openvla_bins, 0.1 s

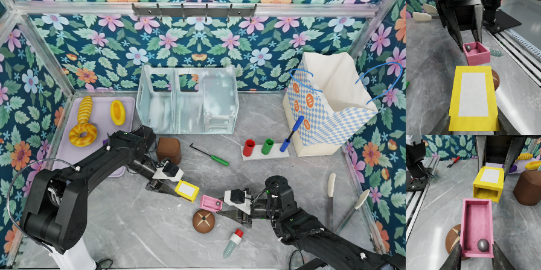R 57 216 738, -93 6 37, 15 -84 51, 36. L -71 162 748, 80 56 22, -41 77 -48, 43. Camera 853, 1 -53 -85

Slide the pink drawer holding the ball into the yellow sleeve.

126 128 128 128 128 128 67 128 128 128 128 128 128 88
